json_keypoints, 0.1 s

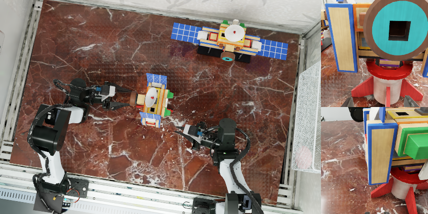R 267 -107 124, 18 95 -25, 98 -18 2, 13. L 361 99 103, 9 -100 -2, -99 -9 4, 46. Camera 126 -62 1361, 17 3 -98, 15 -99 0
{"right": {"points": [245.8, -221.6, 154.2, 251.0, -104.4, 123.9, 283.1, -110.2, 124.7]}, "left": {"points": [350.2, 218.1, 105.3, 328.2, 95.6, 104.2, 394.2, 101.7, 101.4]}}

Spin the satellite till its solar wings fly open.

{"right": {"points": [235.0, -231.3, 166.6, 280.3, -121.1, 148.8, 298.1, -130.0, 150.4]}, "left": {"points": [277.1, 262.0, 128.3, 278.8, 137.4, 126.3, 343.5, 156.6, 122.9]}}
